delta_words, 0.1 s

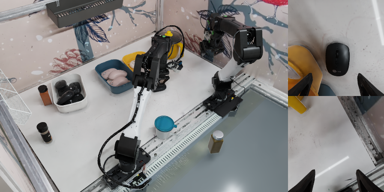R 355 725 1120, -5 95 32, 99 0 14, 74. L 76 786 984, -3 99 13, 20 14 -97, 80. Camera 859, 0 68 73, 100 1 0

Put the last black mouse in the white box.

R right 0 tipaway 0 open 1 L right 5 down 50 away 2 tipnear 1 open 1
